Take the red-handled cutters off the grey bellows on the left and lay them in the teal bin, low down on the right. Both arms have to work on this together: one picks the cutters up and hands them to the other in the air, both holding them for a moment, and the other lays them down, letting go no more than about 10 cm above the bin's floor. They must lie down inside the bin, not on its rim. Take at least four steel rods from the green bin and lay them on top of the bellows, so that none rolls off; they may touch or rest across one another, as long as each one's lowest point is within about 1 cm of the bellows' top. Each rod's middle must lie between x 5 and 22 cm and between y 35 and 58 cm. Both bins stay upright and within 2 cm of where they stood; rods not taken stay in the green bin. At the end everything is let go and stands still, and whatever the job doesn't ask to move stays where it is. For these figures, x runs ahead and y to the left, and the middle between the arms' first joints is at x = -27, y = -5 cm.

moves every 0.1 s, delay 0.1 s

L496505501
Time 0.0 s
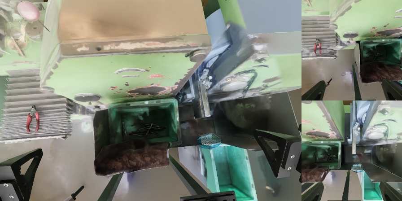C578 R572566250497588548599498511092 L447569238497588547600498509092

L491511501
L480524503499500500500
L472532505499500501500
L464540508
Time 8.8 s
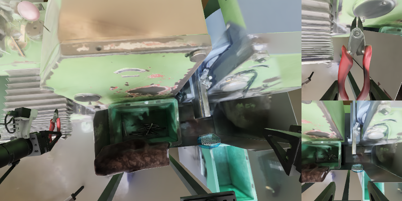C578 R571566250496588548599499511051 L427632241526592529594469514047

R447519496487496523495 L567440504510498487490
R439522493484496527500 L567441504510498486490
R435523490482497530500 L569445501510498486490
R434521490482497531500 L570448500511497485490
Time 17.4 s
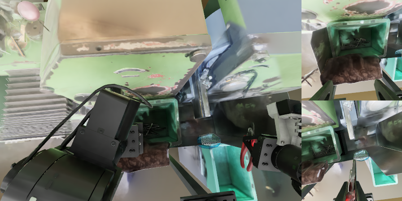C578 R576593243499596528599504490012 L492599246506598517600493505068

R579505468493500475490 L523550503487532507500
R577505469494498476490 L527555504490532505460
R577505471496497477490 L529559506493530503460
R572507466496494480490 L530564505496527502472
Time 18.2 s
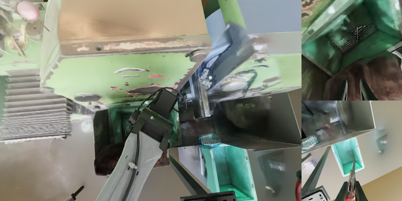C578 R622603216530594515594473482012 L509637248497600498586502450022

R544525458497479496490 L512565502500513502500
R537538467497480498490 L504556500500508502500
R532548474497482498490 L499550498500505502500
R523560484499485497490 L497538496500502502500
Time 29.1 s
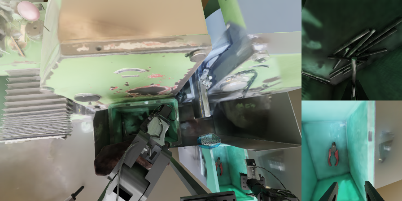C578 R647699189530594518595469502044 L512696245488598487578502438006

L494421513508501496495
L486421510506502496495
L480422510505502496495
L469425507503503496495
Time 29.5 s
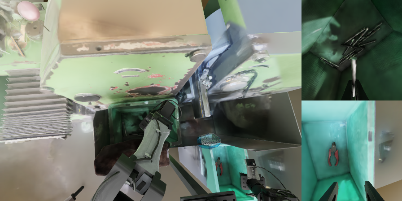C578 R647699189530594518595469502044 L511673249491600495578504438006

L463427505501505496495
L458431502499507496495
L456433499498509496495
L452438495498510497495
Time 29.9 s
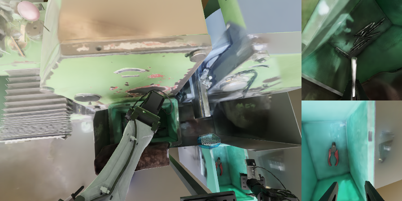C578 R647699189530594518595469502044 L502654252494600498578504438006

L450441493498512496495
L447446491499513496495
L444450490499515496495
L441457490500516497495
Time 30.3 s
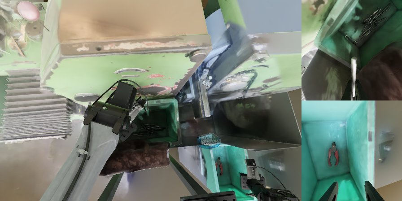C578 R647699189530594518595469502044 L482636251494600496575502433006

L439464490500517497495
L436474492501518497495
L434481494502519497495
L433490498503519498495
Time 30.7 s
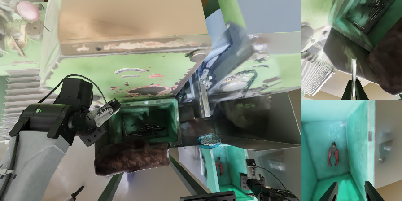C578 R647699189530594518595469502045 L460628248495600494568498427006

L433495501505520498495
L434503507507519500495
L434510514509518501495
L434520522511517503495
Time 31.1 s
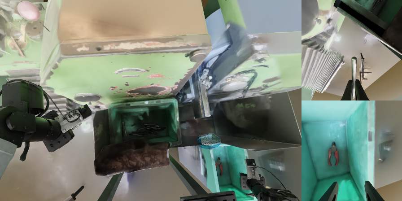C578 R647699189530594518595469502045 L438628244497600493561497421006

L432526528513516505495
L430526532515515506495
L427524535517514507495
L425523537517513507495
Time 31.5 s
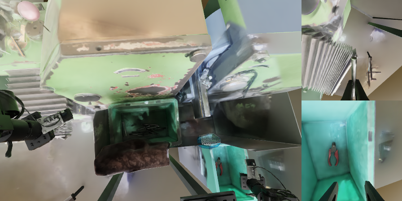C578 R647699189530594518595469502045 L418638245496600498553500415006

L424522538517513508495
L427521542517512507495
L430521545516511506495
L437521549514510505495
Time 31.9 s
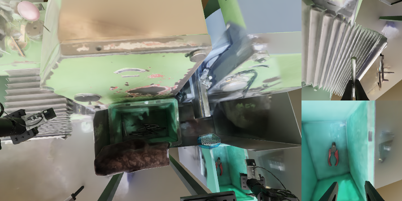C578 R647699189530594518595469502045 L396649251492599506547509412006

L443522550512508504495
L456525543509507503495
L465527534508505502495
L478525520506504500495
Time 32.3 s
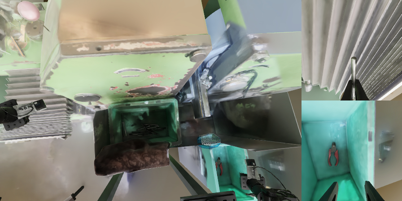C578 R647699189530594518595469502045 L379658262489599513543516411006

L484522513505503500495
L488513511506503501495
L489506513507503502495
L489500515508502502495
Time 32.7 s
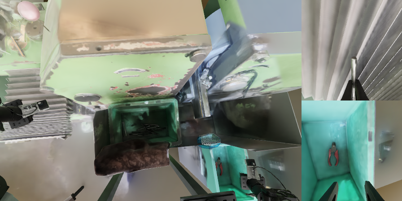C578 R647699189530594518595469502045 L377666263490599511542514410006

L490500513507502502495
L491500512507502501495
L491500512507502501495
L491500512506502501495
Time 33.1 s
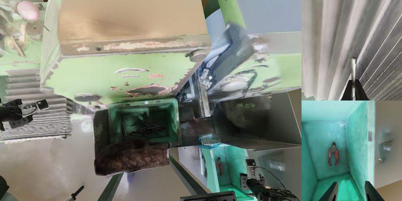C578 R647699189530594518595469502045 L376666263490599512542516410006

L492500511505502501495
L495500508504501501495
L499500504
hold
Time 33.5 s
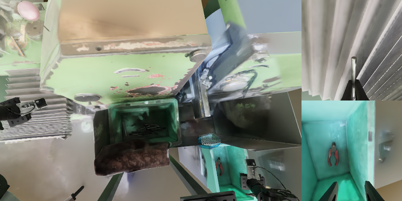C578 R647699189530594518595469502045 L374666266489598517540521411006

L501501499
L502501497
L502502497
L502502497
L502502497
L502501497
L501501498
L501501498
L501501498
L501501498
L501501498
L501501498499500500517
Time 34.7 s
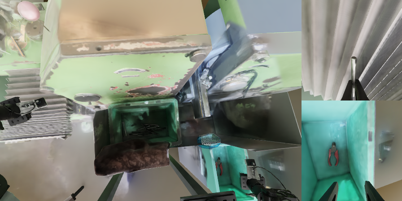C578 R647699189530594518595469502045 L374666267489598519540522411006

L501501498499500500517
L501500498499500500513
L501500496
L501500496
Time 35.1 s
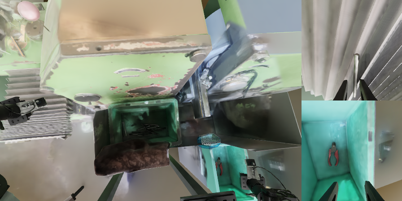C578 R647699189530594518595469502045 L374666267488597520540523411021

L502500496
L501496496
L501491496
L504480494
L507469492
L518459485
L524448482
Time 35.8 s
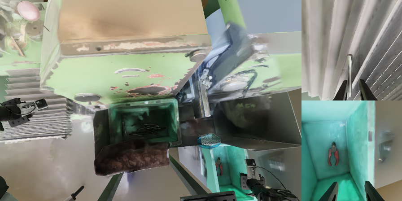C578 R647699189530594518595469502045 L376666264491598516540519410021

L535442481502501503500
L542441484503501504500
L552445491502502503500
L557449498502503502500
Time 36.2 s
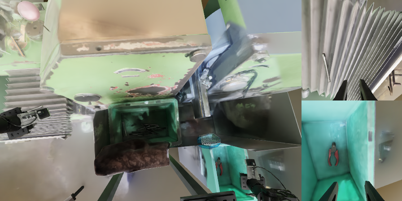C578 R647699189530594518595469502045 L390654253494599511540512409021

L559451500500503501500
L563453495497503500500
L564453492496502499510
L566454489495502498510
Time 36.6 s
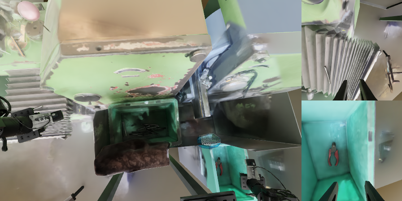C578 R647699189530594518595469502045 L410643252496600509534510406023

L568456487494502498505
L569457486493502497500
L571463487494502498500
L571468488495502498500
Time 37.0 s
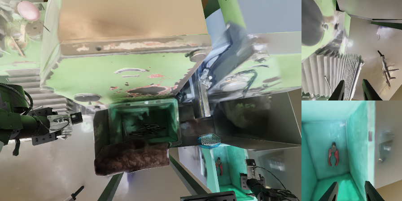C578 R647699189530594518595469502045 L432632250499600502527502404030

L573475492497503499500
L573480495499504500500
L573490499500504500500
L570497501501504500500
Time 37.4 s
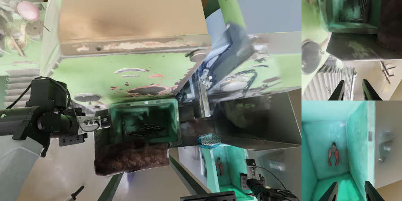C578 R647699189530594518595469502045 L456628249500600497518497402030

L566509504502503500500
L563520507503503500500
L553537511503503498500
L545548515504503497500
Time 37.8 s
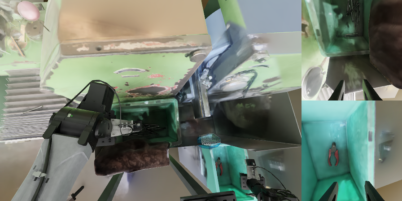C578 R647699189530594518595470502045 L477632247499600495509495400030

L528557517506503493500
L518561520507503490500
L513565521508503487500
L514568524509504485500
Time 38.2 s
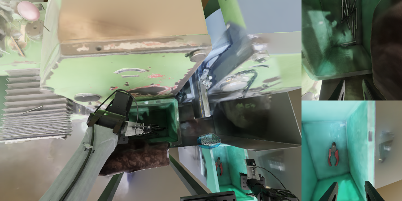C578 R647699189530594518595470502045 L483652246500600492505492400030

L516569525510503484500
L521569526510503483500
L526566524510503483500
L527564522509502484500
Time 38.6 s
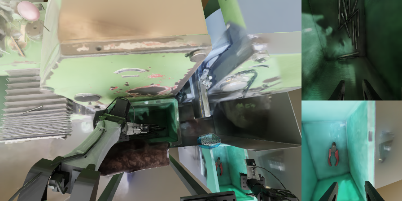C578 R647699189530594518595470502045 L485676246510599491503491400030

L525558513508502486500
L523554507507502488500
L521545503506502490500
L518539499505501491500
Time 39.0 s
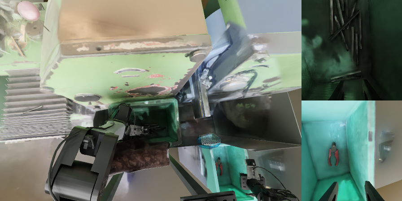C578 R647699189530594518595470502045 L487697243517598491502490401030

L517527500505501492500
L517519502504502493500
L516509507504501494500
L515503510504501494500
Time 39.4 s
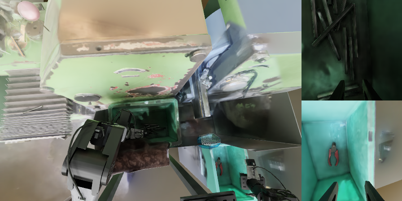C578 R647699189530594518595470502045 L488706239519598490501490401030

L514500511504501495500
L514499510504501495500
L513499509503501495500
L513499508503501495500
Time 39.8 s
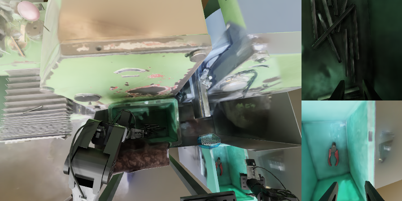C578 R647699189530594518595470502045 L489707239520598492501491400030

L511500507502500496500
L507500507502500497500
L504500506
L502500505
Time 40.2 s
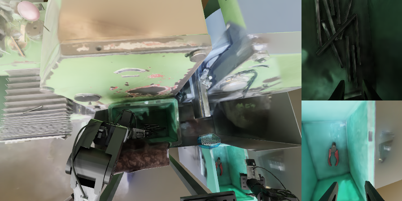C578 R647699189530594518595470502045 L492707240524597493500493400030

L501500503
hold
hold
hold
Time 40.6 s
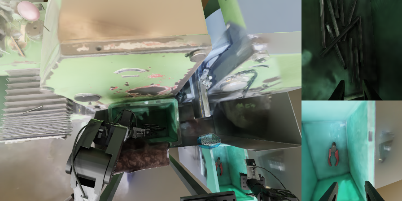C578 R647699189530594518595470502045 L492707241524597494500494400030

L498502499
L497505499499499501500
L496510498498499501500
L494514498498498501500
L495513498
L496512498498499501500
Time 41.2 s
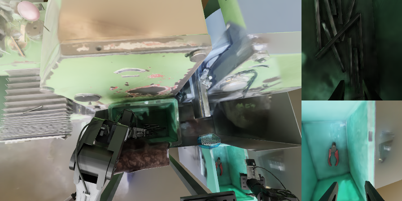C578 R647699189530594518595470502045 L492711241524597493500492400030

L498508500
L498506502
L497502500
L497501499
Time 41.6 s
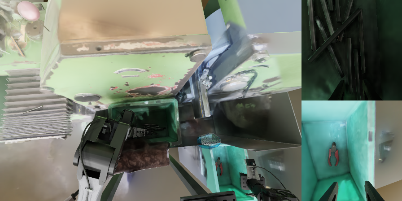C578 R647699189530594518595470502045 L492714240524597492500491400030

L497500499
L496500499
L496500499
L497500499
L498500499499500500470
L498500499499500500470
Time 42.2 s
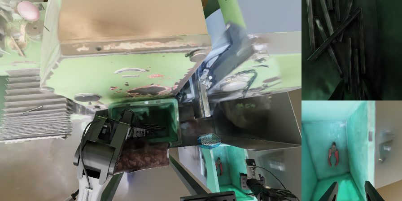C578 R647699189530594518595470502045 L492714240524597492500491400021

L498500499499500500488
L498501498499500501490
L497501498499500501490
L498501498499500501490
L498501498
L498501498
L498501497
L498500498
L498501498
L498501497
L498501498
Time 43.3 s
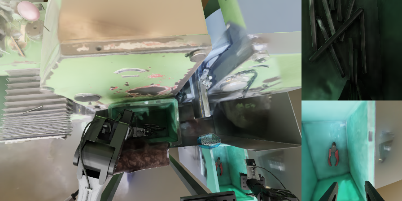C578 R647699189530594518595470502045 L492714241524597492501491400011

L499501498
L499501498
L499500498
L499500498
L499500498
L499500498
L499500498
L499500498
L499500498
L499500498
L499500498
L499500498
hold
L499500498
L499500498
L499500498
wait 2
L499497499
L498493500
L497483503
L495473506
L497459518503500500490
L503447535507500498490
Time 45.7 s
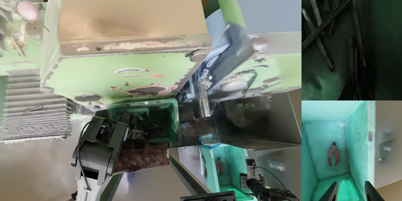C578 R647699189530594518595470502045 L490713237521597488502487401011

L508439545510500497490
L509435549512500497490
L503430541511500500490
L497425534509500502490
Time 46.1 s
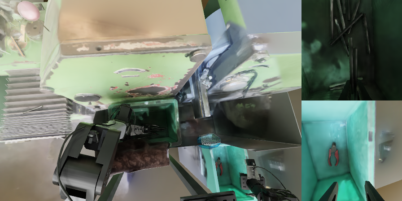C578 R647699189530594518595470502045 L489700243520598491503490401011

L490419524508500504490
L485416516506500504490
L488414509505500502490
L494414505504499500490
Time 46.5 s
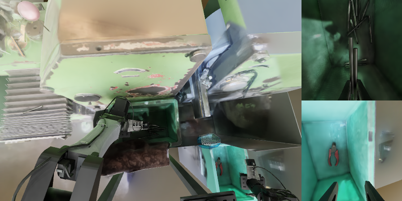C578 R647699189530594518595470502045 L485676250514599497504496400011

L503415503503498496490
L510414503503497492490
L504416506503495490490
L498416508505492488490
